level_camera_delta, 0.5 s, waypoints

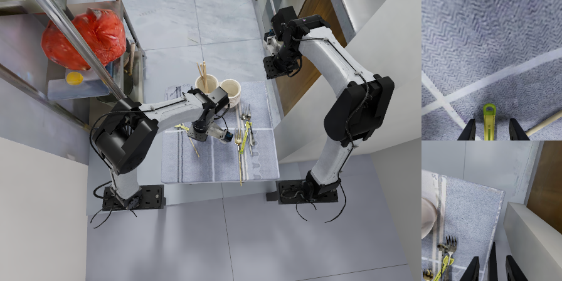R 225 668 453, -4 99 14, 96 0 29, 28. L -31 787 268, -3 100 -2, -38 -3 -93, 34. Camera 804, 1 96 30, 100 -1 0

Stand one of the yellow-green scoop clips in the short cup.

R500501500500500500501 L500510501501500499495
